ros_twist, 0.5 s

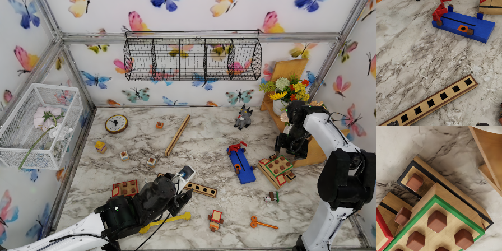R 362 -330 117, 2 -4 -100, -37 -93 4, 66. L 191 73 219, 66 -53 -53, -70 -70 -17, 54. Camera -120 62 867, 65 0 -76, -1 -100 0

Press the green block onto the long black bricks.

right_twist: {linear: {x: -0.020, y: -0.010, z: -0.020}, angular: {x: 0.01, y: 0.06, z: -0.01}}
right_gripper: {position: 0.000}
left_twist: {linear: {x: 0.000, y: 0.000, z: 0.000}, angular: {x: 0.00, y: 0.00, z: 0.00}}
left_gripper: {position: 0.054}
